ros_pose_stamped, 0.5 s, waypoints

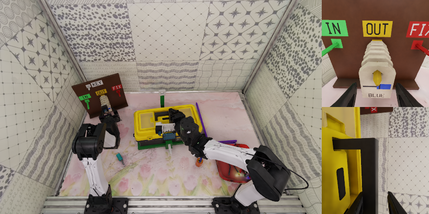R 377 -9 235, 90 40 -17, 17 2 98, 37. L 492 375 112, 91 41 -6, 41 -91 1, 59. Camera -107 29 895, 62 2 -78, 0 -100 -2
right_pose: {position: {x: 0.3771, y: -0.0087, z: 0.2347}, orientation: {x: 0.433, y: 0.630, z: 0.549, w: 0.339}}
right_gripper: {position: 0.0367}
left_pose: {position: {x: 0.4917, y: 0.3746, z: 0.1120}, orientation: {x: -0.712, y: -0.157, z: -0.669, w: 0.140}}
left_gripper: {position: 0.0593}

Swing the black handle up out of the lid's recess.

right_pose: {position: {x: 0.3550, y: -0.0106, z: 0.2297}, orientation: {x: 0.434, y: 0.640, z: 0.543, w: 0.328}}
right_gripper: {position: 0.0361}
left_pose: {position: {x: 0.4958, y: 0.3762, z: 0.0960}, orientation: {x: -0.727, y: -0.151, z: -0.655, w: 0.140}}
left_gripper: {position: 0.0600}
